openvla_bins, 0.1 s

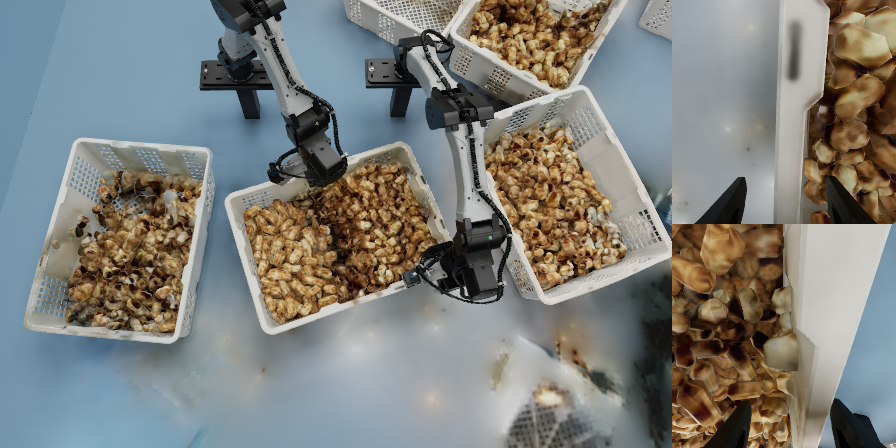R -40 -123 1229, 10 32 94, -33 -88 33, 56. L 224 125 1164, -29 43 86, -37 -88 31, 57. Camera 1292, 1 -31 -95

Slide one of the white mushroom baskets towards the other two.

128 128 128 128 127 128 153 128 128 128 128 128 128 152
